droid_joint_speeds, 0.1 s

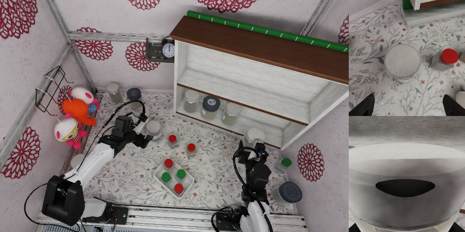R joints -8 43 12 24 -1 1, 302 -348 202, 99 -13 -10, -14 -99 0, 80. L joints -15 81 54 -18 15 14, 362 159 159, 59 -43 -69, -59 -81 0, 92. Camera -91 -3 982, 57 2 -82, 5 -100 1

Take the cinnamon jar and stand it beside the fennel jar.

[-0.05, 0.27, 0.02, 0.18, -0.01, -0.01, 0.30, -0.01, 0.07, -0.04, 0.15, -0.04, 0.00, 0.00]
